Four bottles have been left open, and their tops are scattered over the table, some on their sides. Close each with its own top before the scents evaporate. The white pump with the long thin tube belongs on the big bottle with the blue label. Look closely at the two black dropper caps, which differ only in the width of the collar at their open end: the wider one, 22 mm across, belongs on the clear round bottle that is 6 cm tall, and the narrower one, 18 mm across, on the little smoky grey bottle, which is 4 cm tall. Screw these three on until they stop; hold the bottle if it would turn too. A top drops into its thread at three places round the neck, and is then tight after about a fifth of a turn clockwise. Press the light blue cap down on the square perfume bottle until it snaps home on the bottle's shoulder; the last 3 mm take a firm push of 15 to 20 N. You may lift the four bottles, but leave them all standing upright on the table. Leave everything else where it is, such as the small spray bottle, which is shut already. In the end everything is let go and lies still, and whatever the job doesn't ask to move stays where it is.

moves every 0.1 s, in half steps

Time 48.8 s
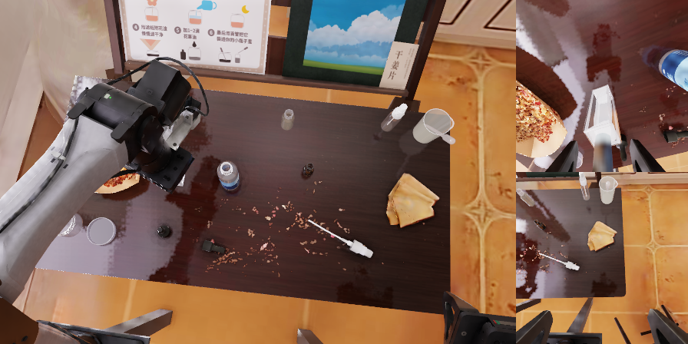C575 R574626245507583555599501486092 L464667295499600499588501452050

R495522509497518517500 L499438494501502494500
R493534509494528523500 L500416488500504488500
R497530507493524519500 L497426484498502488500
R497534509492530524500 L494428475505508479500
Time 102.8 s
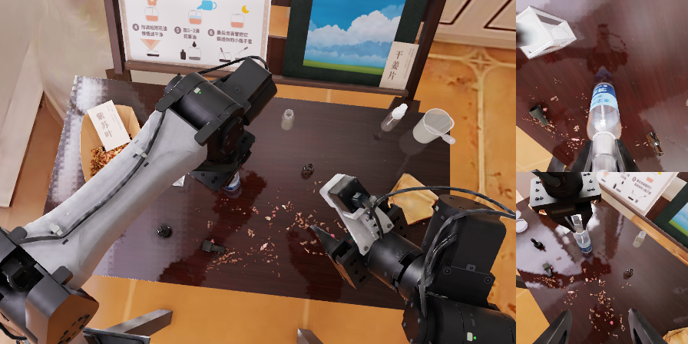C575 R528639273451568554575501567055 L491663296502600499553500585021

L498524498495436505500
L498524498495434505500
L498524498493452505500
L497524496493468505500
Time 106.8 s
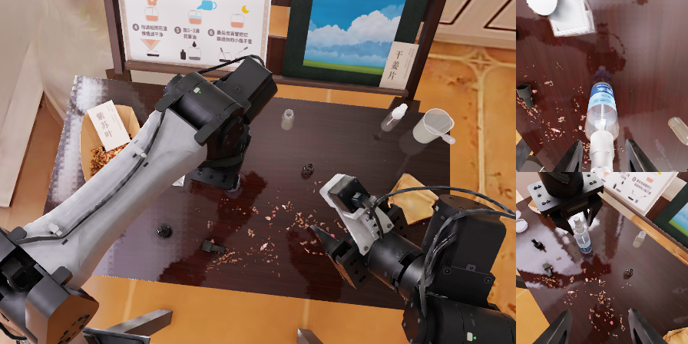C575 R528639273451568554575501567055 L491662296503600499527500596042

L500502500498494500495
L500502500500494500495
L500502500500494500490
L500502500498494500490
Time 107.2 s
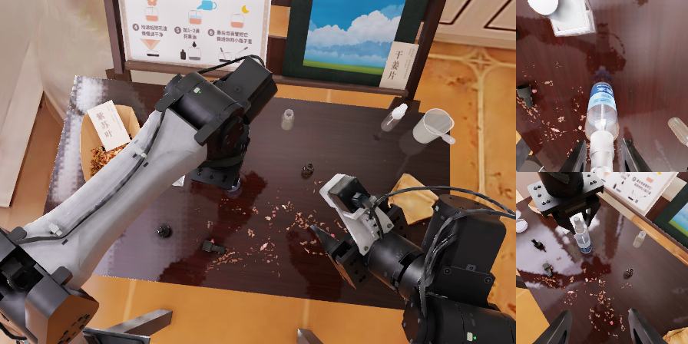C575 R528639273451568554575501567055 L491662296503600499526500597032

L500502500498494500490
L500502500500494500490
L500502500500494500490
L500502500498496500490
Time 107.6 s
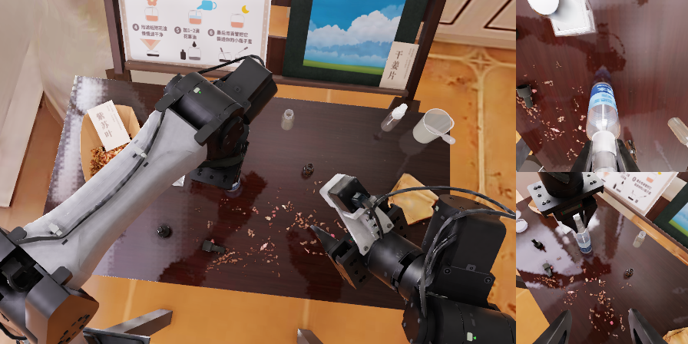C575 R528639273451568554575501567055 L491662296503600499526500597021

L500502500500496500490
L500502500500496500495
L500502500498496500495
L502506498498496502495
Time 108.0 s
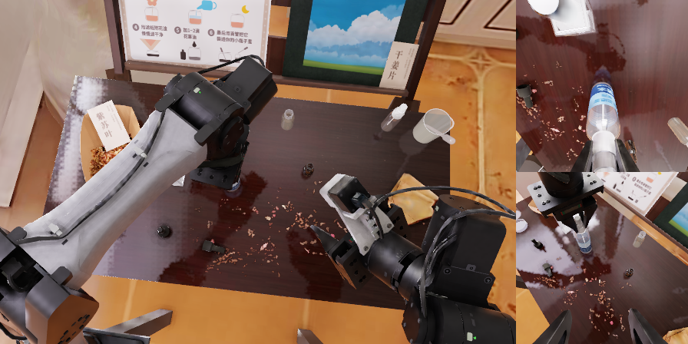C575 R528639273451568554575501567055 L491662296503600499526500597021

L501510496498496502505
L501508496498512502500
L499508496498526502500
L500506498498540502500
L500506498500548502500
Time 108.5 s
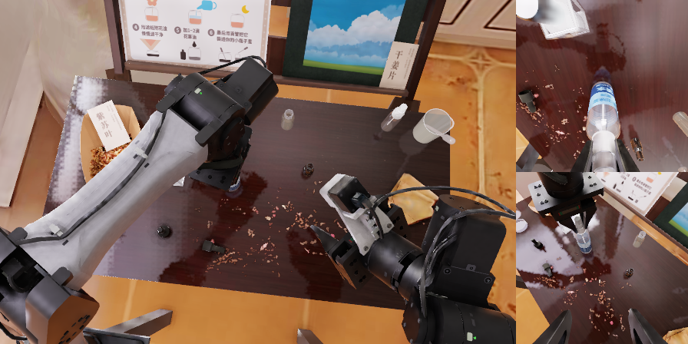C575 R528639273451568554575501567055 L492662296503600499537499593021

L500506498500552502500
L500506498500554502500
L500504498500556502500
L500504498500556502500
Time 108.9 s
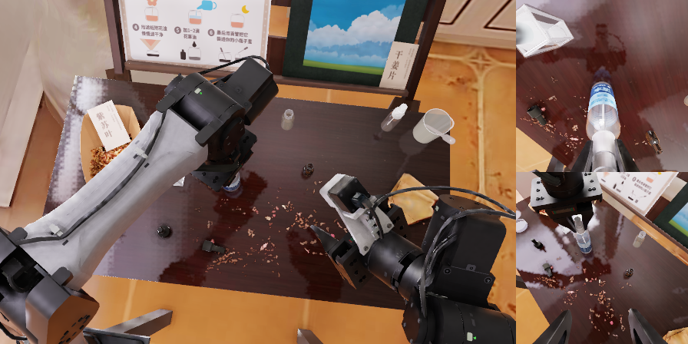C575 R528639273451568554575501567055 L492662296503600499560499580021

L500504498500556502500
L500502498500556502500
L500502498500556502500
L500502498500558502500
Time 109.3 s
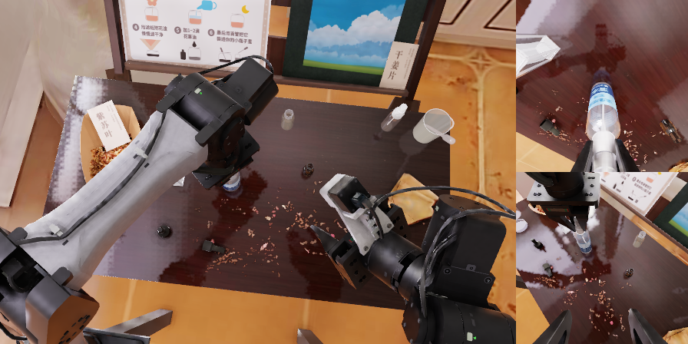C575 R528639273451568554575501567055 L492662296503600499579499562021

L500500500502558502500
L500500500502556502500
L500500500502556502500
L500498500502556502500
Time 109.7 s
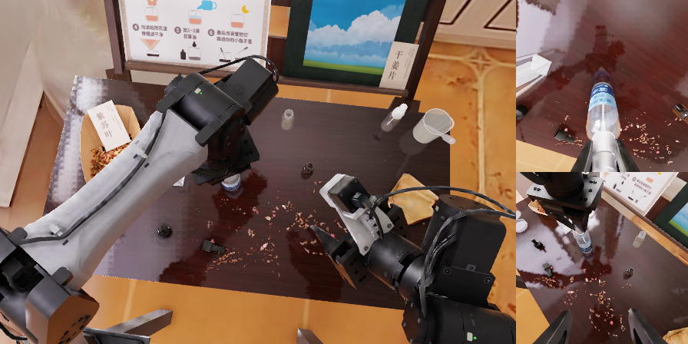C575 R528639273451568554575501567055 L491662296502600499592498538021

L500498500502556502500
L500498500502556502500
L500498500502558502500
L500496502502558500500
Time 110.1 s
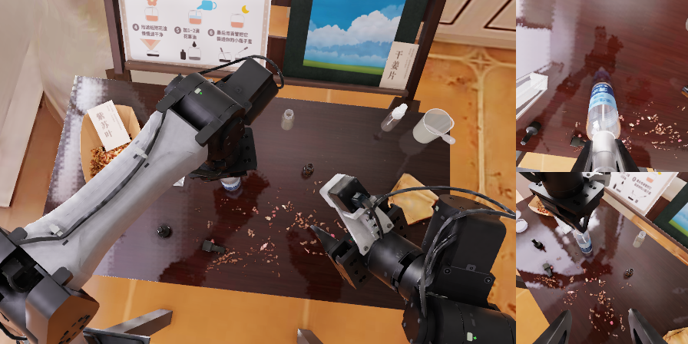C575 R528639273451568554575501567055 L491662295502600499599498512021

L500496502502558500500
L500496502502556500500
L500494502504556499500
L500494502504556499500
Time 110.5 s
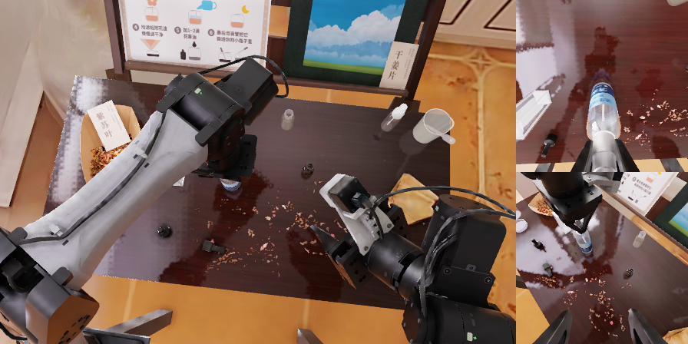C575 R528639273451568554575501567055 L491662295502600499599498484021

L500494502504556499500
L500492502504556499500
L500486502502540500500
L500478502502524500500
